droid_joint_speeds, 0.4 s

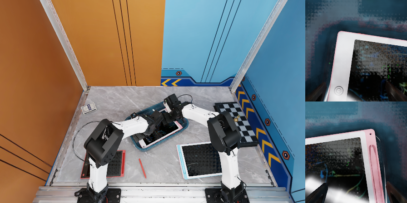R joints 31 122 90 -32 3 8, 435 -56 37, 38 17 -91, 38 -92 -1, 94. L joints -40 110 72 -42 -26 -77, 336 121 35, 39 25 -89, 62 -79 5, 94. Camera -126 54 875, 64 0 -77, 0 -100 0

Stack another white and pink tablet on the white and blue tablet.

[-0.04, 0.01, -0.01, 0.01, -0.14, 0.01, 0.00, 0.01, -0.05, -0.07, 0.08, 0.03, 0.01, 0.01]
